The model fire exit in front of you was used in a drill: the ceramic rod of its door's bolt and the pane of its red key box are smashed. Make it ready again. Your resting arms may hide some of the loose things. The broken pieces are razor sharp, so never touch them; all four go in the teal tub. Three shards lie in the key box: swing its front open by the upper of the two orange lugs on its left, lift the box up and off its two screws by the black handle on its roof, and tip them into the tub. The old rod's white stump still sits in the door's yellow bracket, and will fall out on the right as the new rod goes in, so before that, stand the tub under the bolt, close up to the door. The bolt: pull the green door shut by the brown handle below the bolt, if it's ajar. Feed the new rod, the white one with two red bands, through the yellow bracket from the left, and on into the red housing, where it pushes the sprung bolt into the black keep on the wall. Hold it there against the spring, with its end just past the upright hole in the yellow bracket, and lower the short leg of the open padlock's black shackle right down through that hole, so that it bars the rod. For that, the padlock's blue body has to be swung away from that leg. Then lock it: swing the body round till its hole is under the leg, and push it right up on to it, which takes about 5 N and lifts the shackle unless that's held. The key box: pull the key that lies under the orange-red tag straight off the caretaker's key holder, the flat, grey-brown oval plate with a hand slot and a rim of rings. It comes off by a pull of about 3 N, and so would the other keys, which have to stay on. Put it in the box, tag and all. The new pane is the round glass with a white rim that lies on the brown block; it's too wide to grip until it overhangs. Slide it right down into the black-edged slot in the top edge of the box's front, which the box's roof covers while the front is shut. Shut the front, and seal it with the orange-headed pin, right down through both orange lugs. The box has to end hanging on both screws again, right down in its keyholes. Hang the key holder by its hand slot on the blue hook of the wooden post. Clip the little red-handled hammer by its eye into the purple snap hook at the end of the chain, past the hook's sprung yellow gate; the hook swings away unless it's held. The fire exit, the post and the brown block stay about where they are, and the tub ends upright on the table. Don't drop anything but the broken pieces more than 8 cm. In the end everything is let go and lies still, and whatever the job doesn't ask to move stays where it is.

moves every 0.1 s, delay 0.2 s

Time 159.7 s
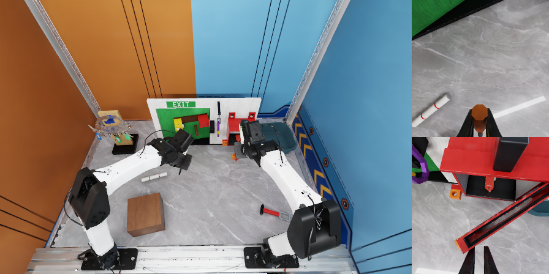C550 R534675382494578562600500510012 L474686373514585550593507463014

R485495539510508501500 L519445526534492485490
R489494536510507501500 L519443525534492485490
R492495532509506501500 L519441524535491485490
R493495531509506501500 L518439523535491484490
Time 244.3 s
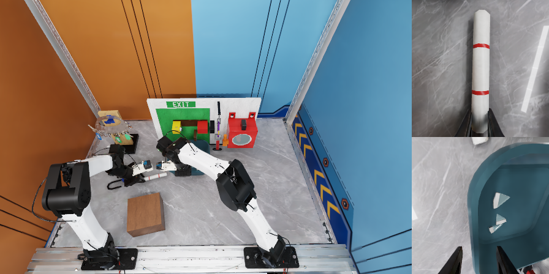C550 R473698368504596528501472596040 L419719363545589510528497404018

R504483498508515509500 L488444518514505499490
R501490501509516510500 L498446527517509499490
R499491503510515510500 L503450531519510500490
R494486506512516513500 L505450537522511500490
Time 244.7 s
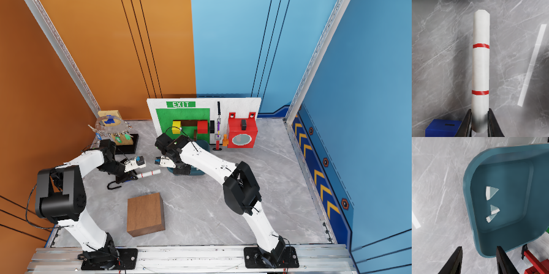C550 R475695367503595532515467593040 L414708367544589515526503403018

R492483508513517515500 L507450539523511500490
R492483507512516515500 L508451539523511499490
R492483507513516516500 L509450541524511499490
R492483508513516516500 L509450543525512499490
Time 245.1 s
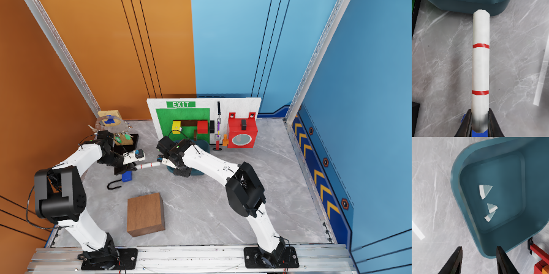C550 R475694369500592540531462587040 L415699376543587524518518403018

R493484507512515516500 L510453542524512499490
R492482508513515517500 L510452544525512499490
R492482509513516518500 L511452545525513498490
R492481508512515517500 L511452543525512498490
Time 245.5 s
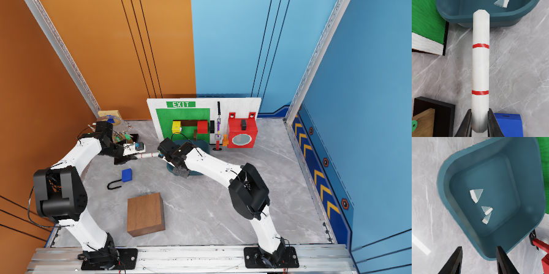C550 R475694370498588547544459580040 L415692384542585533510532406018

R491480509513516519500 L512452547524512497490
R491480509514517520500 L513454549523511497490
R493481508512515518500 L512458544520510497490
R491479509513516520500 L512465542516508496490
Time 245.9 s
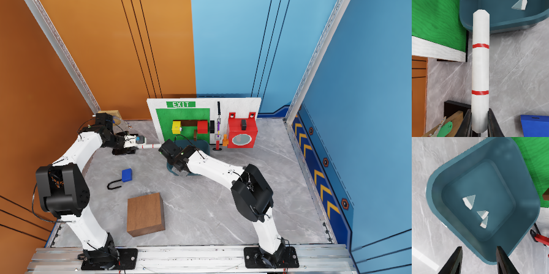C550 R474693372495583555560459568040 L417685397543580542501546411018

R491478511514517523500 L512469541513507496490
R492478510515519525500 L519471536511506496490
R492477511516519527500 L526474526510505496490
R490475512516520528500 L523474513508504495490
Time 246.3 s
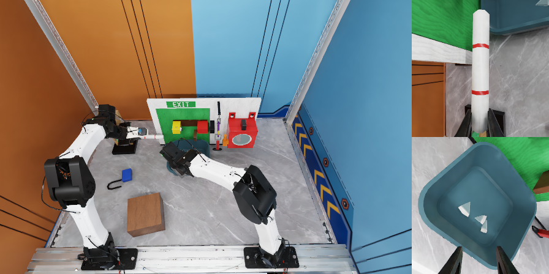C550 R474693373493579561573462557040 L418683407544578545498551414018

R490474513516520529500 L514473510508503495490
R490472513516520530500 L504472512509501496490
R491472513516519531500 L500473512509500496490
R492472512516519532500 L501473512509500496490
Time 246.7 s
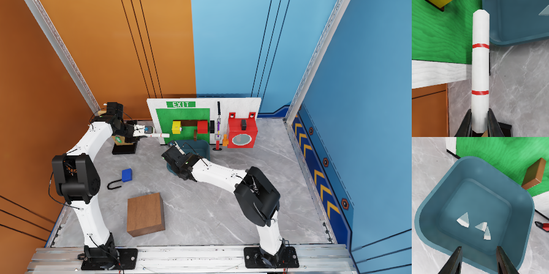C550 R474692376490571570588473540040 L425683408546577543495551414018

R492471512516518532500 L500473512509501496490
R492470512515518533500 L501475511508501496490
R492469511515518533500 L501480508507501497490
R492469511515517534500 L501489504504501498490
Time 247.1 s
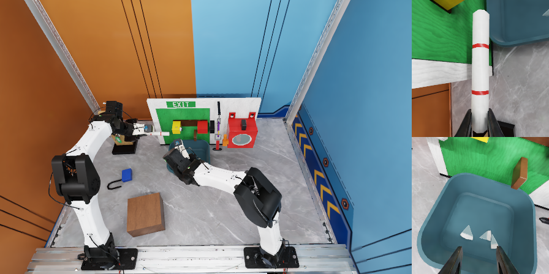C550 R473691379488560579598492521040 L424679410547574547497555416018

R493469510515517534500 L502495500
R494470510515516534500 L501496499
R494470510515516534500 L500497499
R494471509515515534500 L500497499
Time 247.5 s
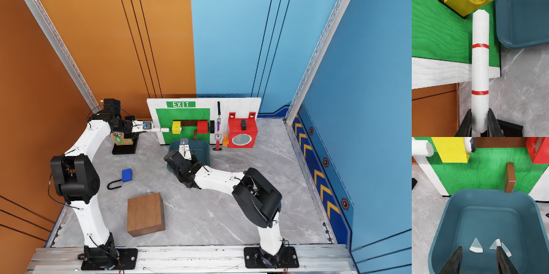C550 R472689381488550586599514506040 L425677411549573548497557418018

R494473508514515534500 L500497499
R495477508513514534500 L500498499
R495480508513514534500 L499498499
R496485508512513534500 L499498499
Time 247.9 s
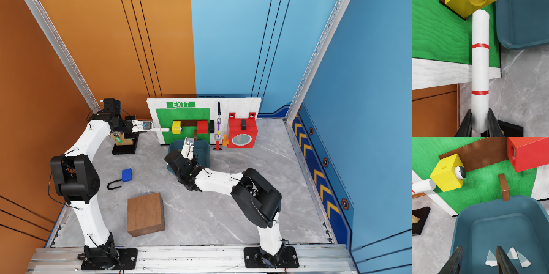C550 R472683384488538592592540496040 L425677411549573548497557418018

R496489507511513533500 L500498499
R497490506511512533500 L500498499
R497489506511511533500 L499498499
R497489506511511533500 L499498499
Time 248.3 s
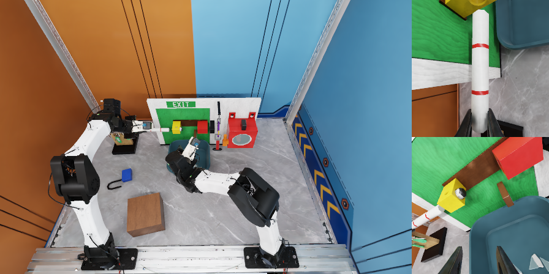C550 R471682386490529595579560490040 L425677411549573548497557418018

R497489505511510533500
R498489505511510533500
R498488504511509533500
R498488504511509534500
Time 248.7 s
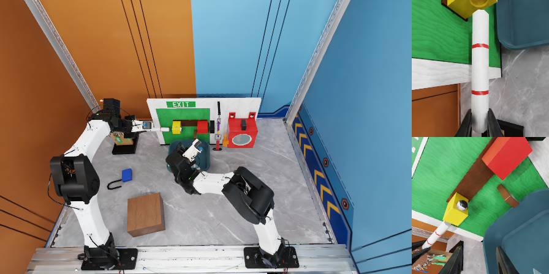C550 R471681389494518598557581489040 L425676411549572549497557418018

R497488504511508534500
R498487505511508533500
R498485506511508533500
R498483505510506527500
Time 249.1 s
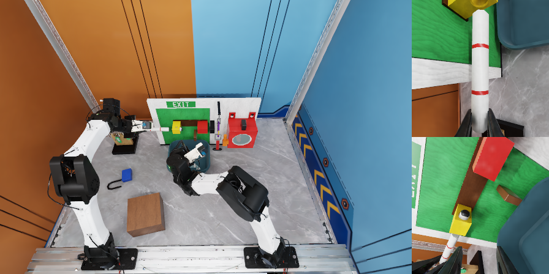C550 R471681391499511599534594490040 L425676411549572549497557418018

R498481505510506528500
R498483505510506529500
R498486503509504524500
R498490501507503517500
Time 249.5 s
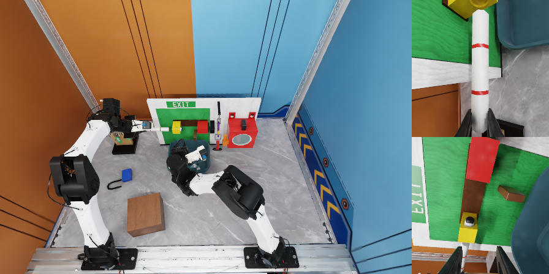C550 R471678393503505600512599495040 L425676411549572549497557418017

R499491499505501511500
R498492499504501508500
R497493499504500507500
R497494499503500506500
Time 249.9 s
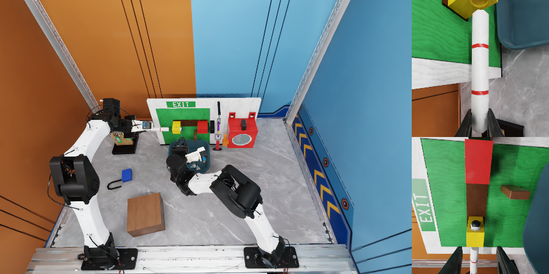C550 R471678393505503600505600497040 L425676411549572549497557418017

R497495499503499505500
R497496499502499503500
R497498499
R497500499
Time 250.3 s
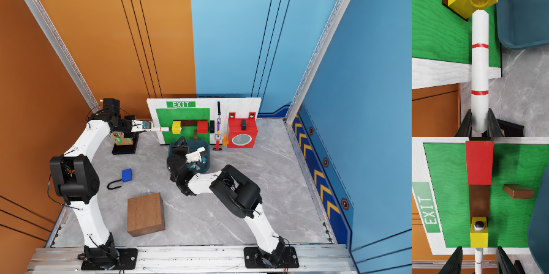C550 R471676393505500600500600500040 L425676411549572549497557418017

hold
hold
hold
hold
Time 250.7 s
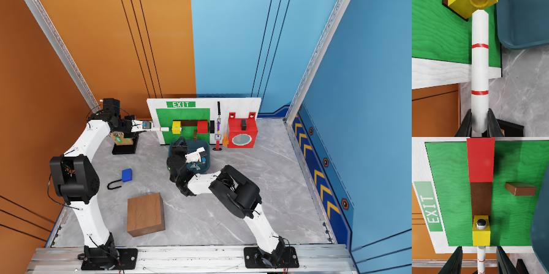C550 R470676393505500600499600500040 L425677411549572549497557418017

L502500499499499500508
L504499499
L506500499499498500500
L508499499
L509499499
L511496500
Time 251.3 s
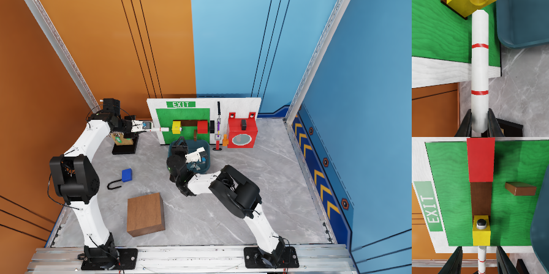C550 R470676393505500600499600500040 L424677411548573548498556417018

L512495500
L511494501
L510494501
L510494502
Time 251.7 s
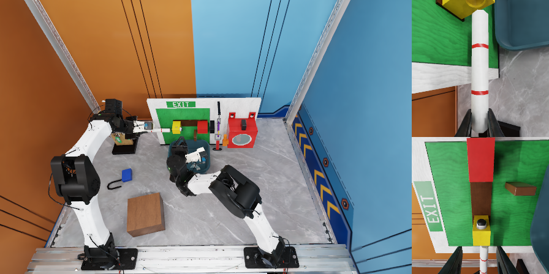C550 R470676393505500600499600500040 L427678410548574547498555417018

L511494502
L511494502
L512495503
L513495503
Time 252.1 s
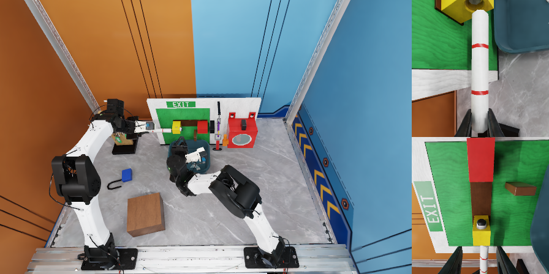C550 R470676393505500600499600500040 L428678410548574547498555416018

L513495503
L514495503
L512494503502499498500
L512493503502500498500
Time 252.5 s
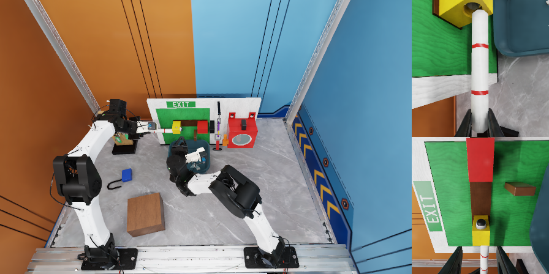C550 R470676393505500600500600500040 L429678410547575547498554416018

L512493503502501498500
L512493503503501498500
L512493503503501498500
L512493503503501498500
L512494502502501498500
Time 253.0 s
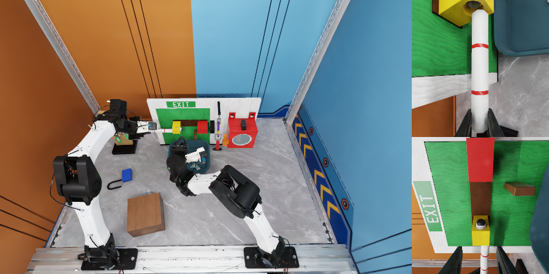C550 R470676393505500600500600500040 L429679410546575548499554416018

L512494502502501497500
L511494502502502497500
L511494502502502497500
L510494501502502497500
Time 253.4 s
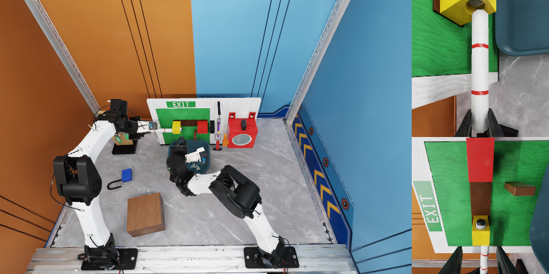C550 R470676393505500600500600500040 L429678410545575548499554416018

L510495501502502497500
L509495501502503497500
L508495500502503497500
L508495500502503497500
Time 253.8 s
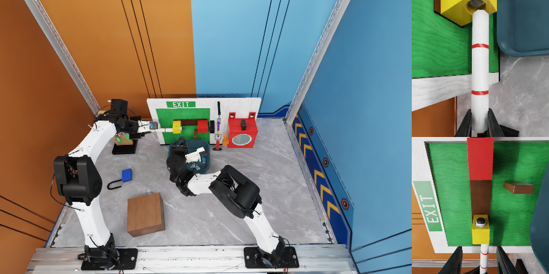C550 R470676393505500600500600500040 L430678411545575549500555416018

L508495500502503497500
L508495500502503497500
L508495500501503497500
L508495500502503498500
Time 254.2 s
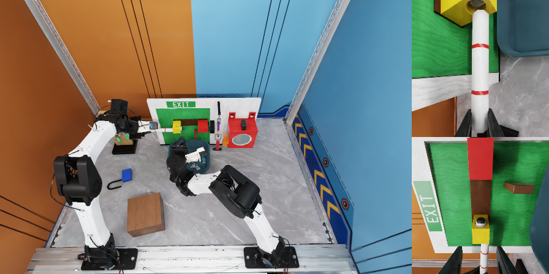C550 R470676393505500600500600500040 L430678411545575549500555416018

L508495500502503498500
L508495500502503497500
L508495500501503497500
L503495500502502498500
L499495500502502498500
L496495501502502498500
L494495501
L491495500502501498500
L488495500
L489495500
L488494500
L486494499
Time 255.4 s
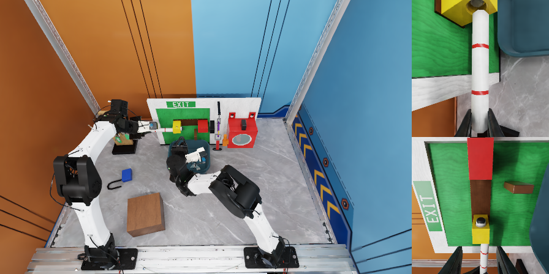C550 R470676393505500600500600500040 L430678411545574550500556417018

L486494499
L486495499
L486495499
L486495499
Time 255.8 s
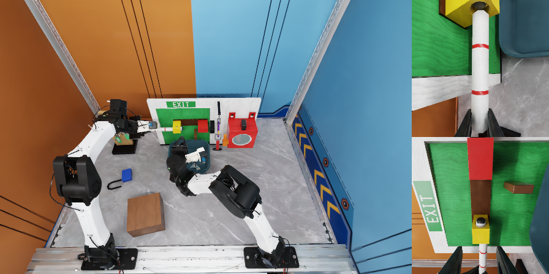C550 R470676393505500600500600500040 L430678411546573550501556417018

L486495499
L486495499
L488496499
L489497499
